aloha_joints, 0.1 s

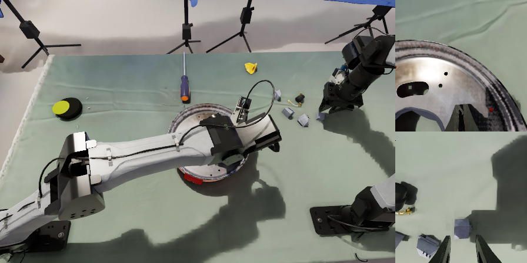R joints -6 109 76 -59 0 12, 333 -459 39, -3 1 -100, -31 -95 0, 32. L joints -74 148 137 -54 -29 -46, 241 -118 59, 56 -21 -80, -37 -93 -1, 7. Camera -9 12 589, 45 -5 -89, -5 -100 3
[-1.286, 2.591, 2.393, -0.946, -0.498, -0.795, 0.07, -0.102, 1.897, 1.324, -1.030, -0.005, 0.216, 0.35]

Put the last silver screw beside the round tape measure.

[-1.288, 2.574, 2.375, -0.941, -0.487, -0.803, 0.00, -0.103, 1.759, 1.459, -1.211, -0.009, 0.213, 0.35]
